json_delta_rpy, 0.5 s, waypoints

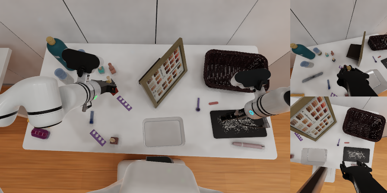R 278 -298 201, 4 1 -100, 18 -98 0, 62. L 378 160 267, 48 -13 -87, -26 -97 0, 16. Camera 145 4 850, 31 4 -95, 3 -100 -3

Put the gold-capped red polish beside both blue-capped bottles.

{"left": {"position": {"x": 79.7, "y": 143.2, "z": -105.1}, "rotation": {"roll": 0.0, "pitch": 0.0, "yaw": 18.4}, "grip": 0.00}}
